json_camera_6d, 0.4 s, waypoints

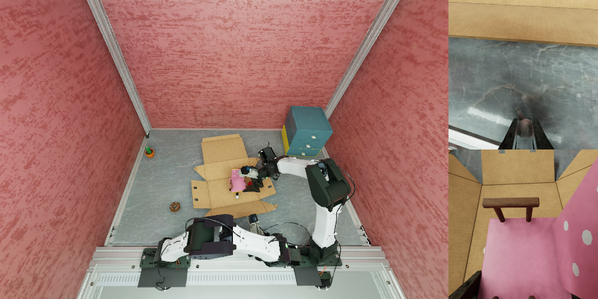R 98 172 918, -77 49 41, -16 -77 62, 78. L 118 376 780, -20 10 97, 96 -19 22, 17. Camera 869, 2 -64 -77
{"right": {"position": [0.098, 0.172, 0.918], "rotation": [-0.620, -0.415, -0.666, -0.156, -0.766, 0.623], "gripper": 0.078}, "left": {"position": [0.118, 0.376, 0.780], "rotation": [-0.204, -0.977, 0.058, 0.958, -0.187, 0.216], "gripper": 0.017}}

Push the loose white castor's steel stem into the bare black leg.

{"right": {"position": [0.098, 0.172, 0.918], "rotation": [-0.620, -0.413, -0.668, -0.157, -0.768, 0.621], "gripper": 0.072}, "left": {"position": [0.074, 0.324, 0.762], "rotation": [0.082, -0.995, 0.064, 0.996, 0.079, -0.045], "gripper": 0.003}}
